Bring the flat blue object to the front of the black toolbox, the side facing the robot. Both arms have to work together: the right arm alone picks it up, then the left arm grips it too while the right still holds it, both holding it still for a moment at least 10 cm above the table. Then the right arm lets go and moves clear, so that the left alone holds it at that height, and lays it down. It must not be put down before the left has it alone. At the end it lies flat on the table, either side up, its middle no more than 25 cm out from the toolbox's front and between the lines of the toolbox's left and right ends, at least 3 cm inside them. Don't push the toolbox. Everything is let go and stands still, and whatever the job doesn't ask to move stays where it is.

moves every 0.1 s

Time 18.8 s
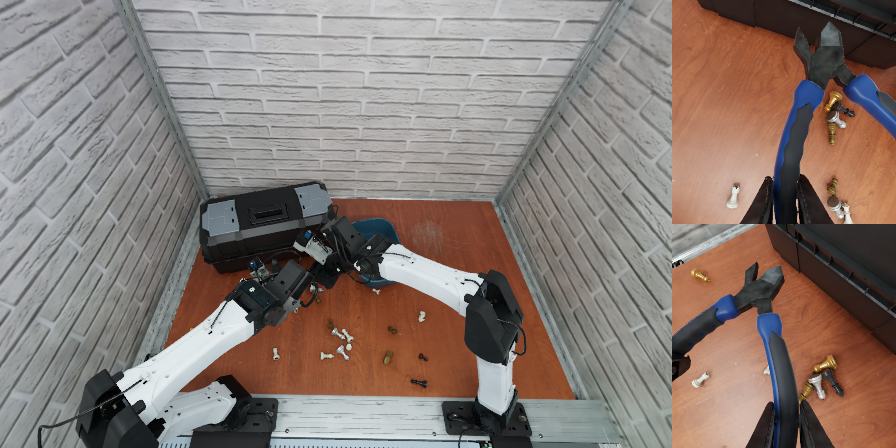C550 R482680356435574517543517589018 L464682339487585551586484549015

L500501498
L500500498
L500500498
L500500498
L500500498
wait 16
R499499501500500500529
R499499501500500500529
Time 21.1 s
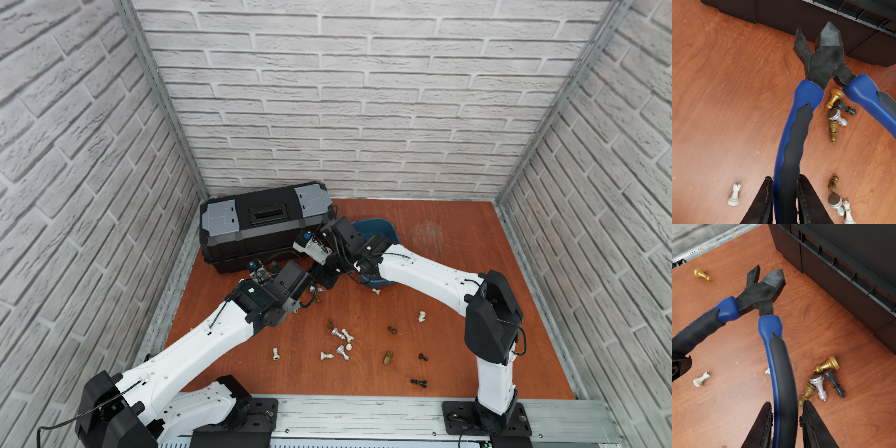C550 R481680356435574517542517589022 L463682338487585551586484549015

R500499501500501500524
R504505501498503498500 L503495508504500499490
R506509500497503496500 L504492511506500498490
R506510500497503496500 L505492511506500498490
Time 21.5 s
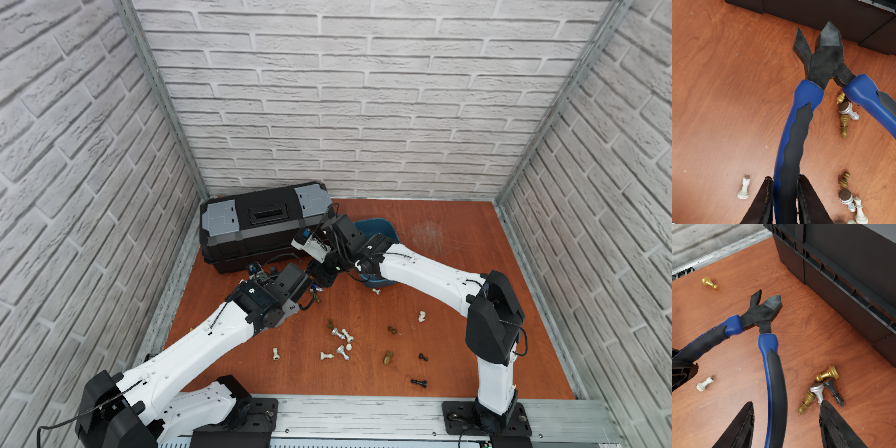C550 R480677356432571517539516591046 L462684336485587547586488549015

R506510500497503496500 L504493510505499498490
R512503498497503496500 L503494508504499499490
R518495497497503496500 L501495506503499500490
R525483494498502497500 L500495505
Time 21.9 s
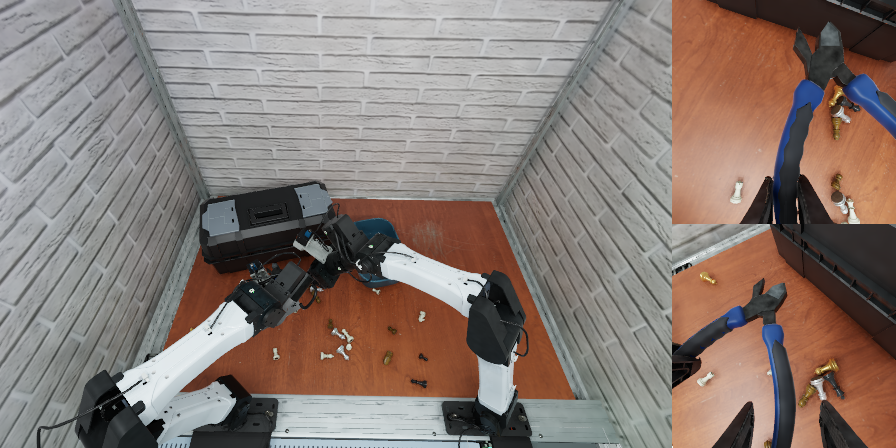C550 R482677356434573516541517590046 L463683338487586550586485549015

R531472494 L499496503
R531471493 L500497502
R531473493 L500498502
R531477492498498497500
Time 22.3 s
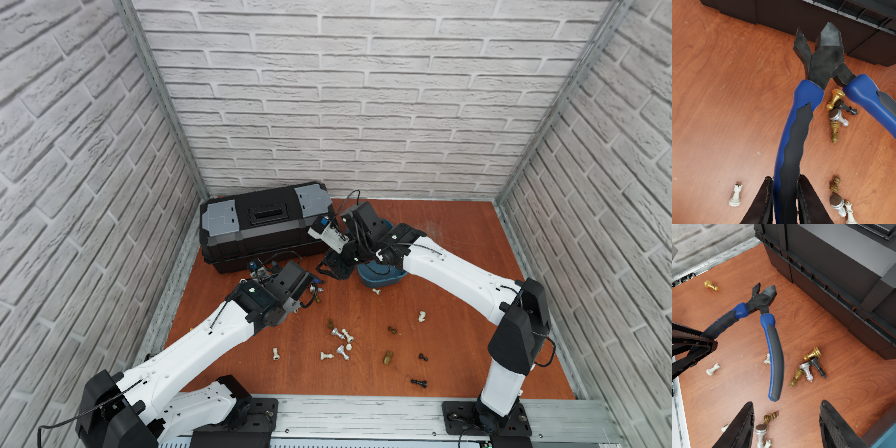C550 R492665356434572520544516588046 L463682338486585551586485549015

R531476493497497497500
R521482492498496498500
R521478492498496499500
R524477492498496498500
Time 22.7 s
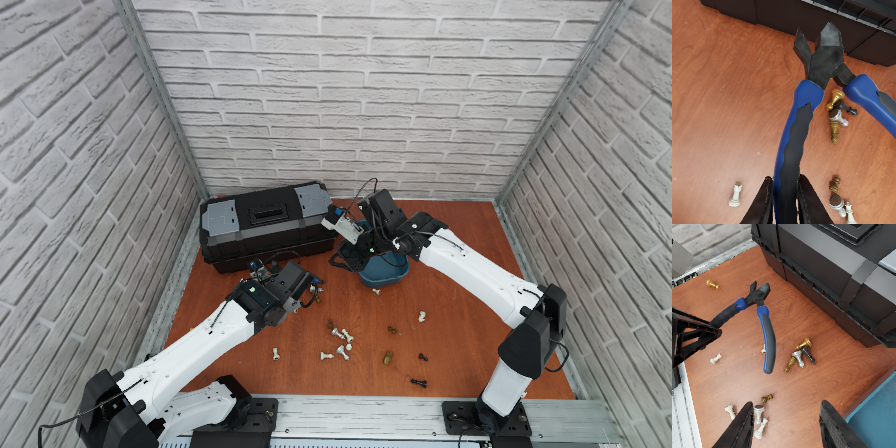C550 R499658357434573520545516588046 L463682339486585551586485549015

R527472492498496498500
R522478492498496499500
R521480491498496499500 L496505500500497500490
R520484490497496498500 L491509500500494500490
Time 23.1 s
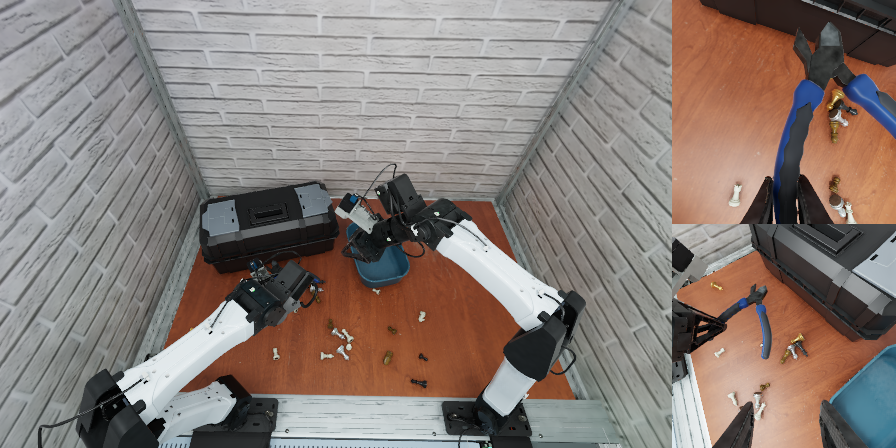C550 R507648357434572521545516588046 L463682339486585551586485549015

R513491491497496498500 L482520501500488500490
R507497491497496499500 L472532500499482501490
R503504491497496498500 L474532498498484501490
R501505493497497499500 L473533498498482501490
